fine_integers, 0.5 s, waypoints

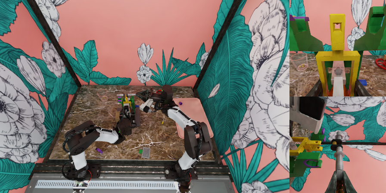R 376 -23 313, 19 98 1, -1 0 100, 10. L 368 52 179, 100 8 1, 8 -100 -1, 50. Camera -122 -60 910, 63 -1 -78, 1 -100 2
37598,-2330,31296,1876,21088,21218,992,36826,5185,17870,-21688,-812,-21816,5018

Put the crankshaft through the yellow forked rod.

37844,-2422,29577,1934,21179,21234,0,36826,5186,17872,-21682,-834,-21836,4453
